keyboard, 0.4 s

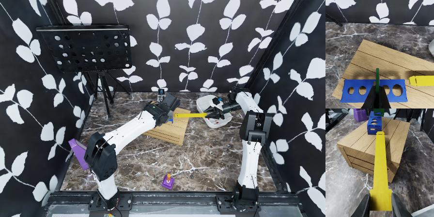R 266 731 551, -89 45 -5, -7 -4 100, 33. L 0 653 515, -3 69 72, 100 -2 6, 4. Camera 871, 1 78 63, 100 -1 0

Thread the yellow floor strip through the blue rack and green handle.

R> a1 x11 L> a6 f4 s9 k1 j1 x4
